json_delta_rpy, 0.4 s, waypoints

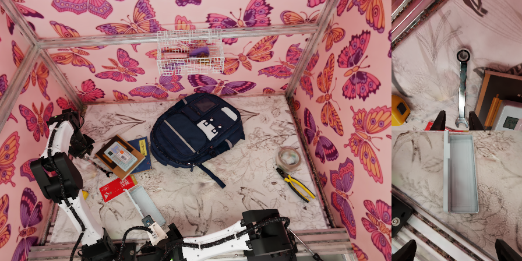R 42 103 104, 53 36 -77, 55 -83 -1, 86. L 390 442 82, -6 11 -99, 80 -58 -12, 25. Camera -96 -45 983, 54 -1 -84, -5 -100 -3

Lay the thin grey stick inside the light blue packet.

{"right": {"position": {"x": 0.1, "y": -0.9, "z": -4.0}, "rotation": {"roll": -0.6, "pitch": 0.2, "yaw": 0.1}, "grip": 0.92}, "left": {"position": {"x": 2.2, "y": -6.0, "z": -0.4}, "rotation": {"roll": -1.5, "pitch": 0.0, "yaw": 0.2}, "grip": 0.26}}
